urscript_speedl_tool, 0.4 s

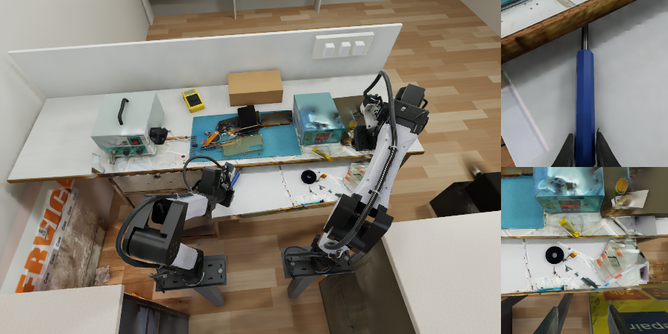R 316 619 487, -3 87 49, 100 0 6, 41. L -107 883 473, 28 78 57, 90 -1 -43, 18. Camera 910, -2 84 55, 100 2 0

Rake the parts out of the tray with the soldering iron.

speedl(in_tool([0.000, 0.000, 0.000, 0.00, 0.00, 0.00]), a=5) # right
rq_move(138) # right
speedl(in_tool([0.044, -0.064, 0.023, 0.10, -0.01, -0.12]), a=5) # left
rq_move(255) # left
